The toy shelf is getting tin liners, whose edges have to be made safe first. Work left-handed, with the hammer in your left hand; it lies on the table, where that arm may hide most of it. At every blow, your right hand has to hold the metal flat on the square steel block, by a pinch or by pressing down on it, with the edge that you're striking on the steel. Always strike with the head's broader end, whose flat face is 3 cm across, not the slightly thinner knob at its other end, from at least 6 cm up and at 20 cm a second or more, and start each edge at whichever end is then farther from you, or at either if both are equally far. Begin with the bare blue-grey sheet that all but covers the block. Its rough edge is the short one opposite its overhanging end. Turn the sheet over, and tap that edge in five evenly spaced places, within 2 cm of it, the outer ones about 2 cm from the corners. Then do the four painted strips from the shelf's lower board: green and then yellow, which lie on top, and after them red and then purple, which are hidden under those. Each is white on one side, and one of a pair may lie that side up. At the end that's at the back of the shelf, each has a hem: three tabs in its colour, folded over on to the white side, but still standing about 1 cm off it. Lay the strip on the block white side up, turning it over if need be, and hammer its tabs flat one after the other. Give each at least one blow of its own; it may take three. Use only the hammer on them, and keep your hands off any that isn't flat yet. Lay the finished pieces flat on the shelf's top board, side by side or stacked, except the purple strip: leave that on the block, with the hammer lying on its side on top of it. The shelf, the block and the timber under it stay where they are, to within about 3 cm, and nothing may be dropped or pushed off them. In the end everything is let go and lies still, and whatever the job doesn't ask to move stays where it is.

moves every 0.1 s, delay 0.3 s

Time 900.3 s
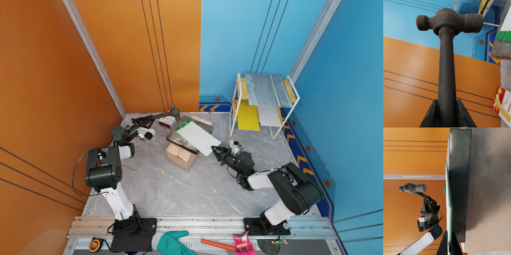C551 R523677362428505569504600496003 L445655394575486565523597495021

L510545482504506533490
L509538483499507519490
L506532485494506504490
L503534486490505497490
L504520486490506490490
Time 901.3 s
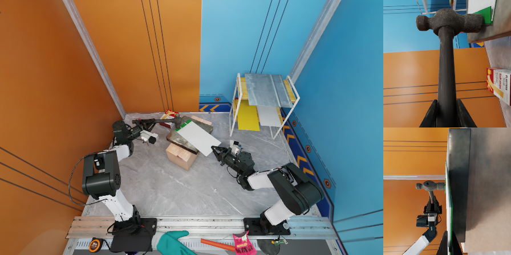C551 R523677362428505569504600496003 L445661395573503569496600499021

L515450479511511484490
L516448479510511483490
L514458482509509485490
L512484485507507499490
L511510488505505512490
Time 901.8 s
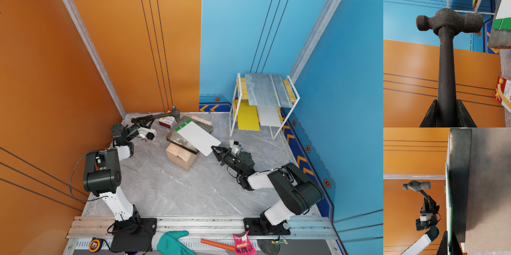C551 R523677362428505569504600497003 L444652395572487568517598500021

L509531491503504522490
L509544491501504527490
L509548489500504530490
L509546486501504531490
L509542483498505528490
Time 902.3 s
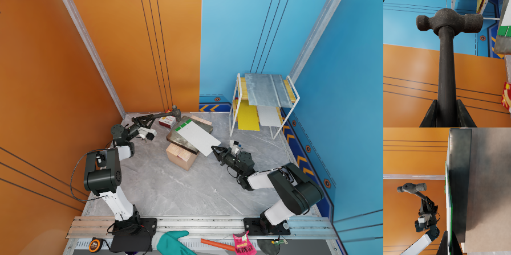C551 R523677362428505569504600497003 L446652394574488566514599503021

L509544482496506527490
L506541485494506515490
L502536486495506506490
L500529487493506495490
L500518487493506488490
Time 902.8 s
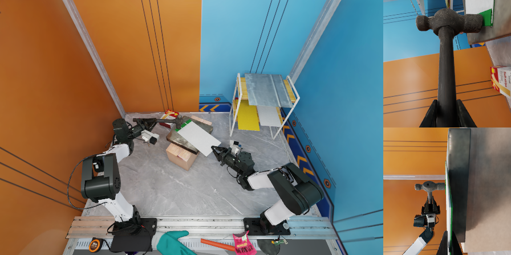C551 R523678362428505569503600496003 L448658393574507567484599507021

L495509487493507484490
L494498486495508483490
L495487484498508485490
L502482482502510489490
L509477479505512491490
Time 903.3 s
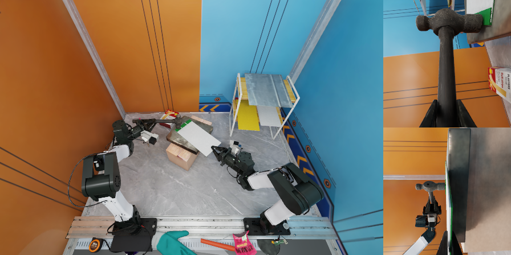C551 R523677362428505569504600496003 L445660394573504568492600502021

L512479479505514492490
L511483479504514493490
L509487480503512494490
L508488482503511495490
L507488483503510495490
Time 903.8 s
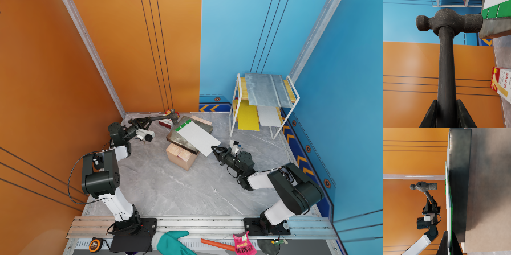C551 R523677362428505569504600496003 L441656394572495570507600500021

L506490484502509495490
L506492485502508496490
L507494487502507498490
L507497488501507499490
L507500489501506500490
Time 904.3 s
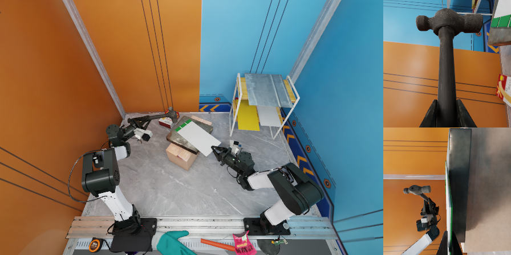C551 R523677362428505569504600496003 L440652393574488566515599501021

L507502490500506500490
L506502491500505500490
L506503492500505500490
L505503492500504500490
L503504494
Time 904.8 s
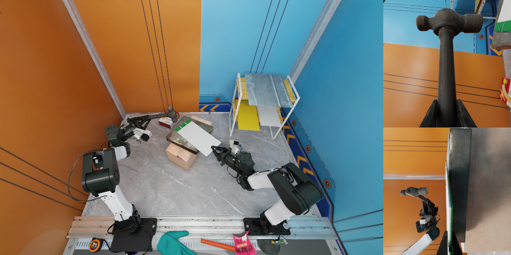C551 R523677362428505569504600496003 L440650392575486564516599503021

L502505497
L500505499
L499503501
L499503502
L498502503
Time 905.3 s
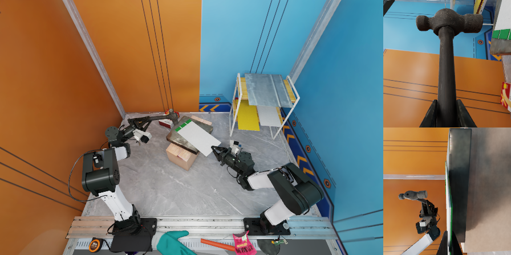C551 R523677362428505569504600496003 L442650389578486560515599504021

L499501503
L498501502
L498501502
L499501502
L499501502
L498501502
L499500502
L499500502
hold
